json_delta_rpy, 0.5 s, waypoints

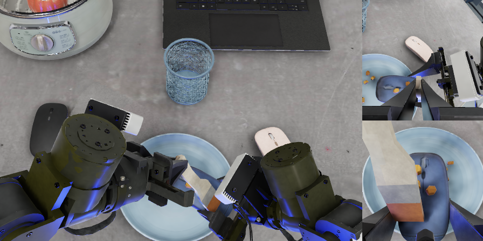R 254 -73 63, 37 60 -71, 85 -53 0, 56. L 249 -16 194, 46 -68 -57, -54 -73 42, 4. Camera 5 3 727, 51 -4 -86, -1 -100 3

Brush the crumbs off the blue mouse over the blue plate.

{"right": {"position": {"x": 0.0, "y": 0.1, "z": 0.1}, "rotation": {"roll": 0.0, "pitch": -0.1, "yaw": 0.0}, "grip": 0.50}, "left": {"position": {"x": 27.2, "y": 40.0, "z": 3.3}, "rotation": {"roll": -0.3, "pitch": -0.5, "yaw": 0.5}, "grip": 0.00}}
